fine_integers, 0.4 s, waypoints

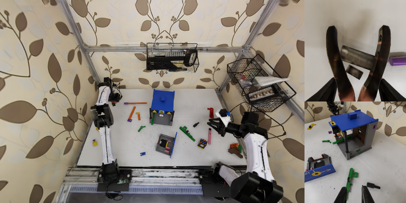R 246 -262 240, 57 70 -43, 77 -64 -1, 20. L 549 402 67, 28 2 -96, -6 -100 -4, 64. Camera -127 70 889, 63 1 -78, 1 -100 -1
24642,-26176,24008,-21050,-9814,-13266,2017,54852,40233,6696,-30821,1041,-4354,6411

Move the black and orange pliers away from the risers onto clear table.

24642,-26174,24011,-21020,-9820,-13281,2044,58921,43415,6011,-29192,-4256,-6699,2336
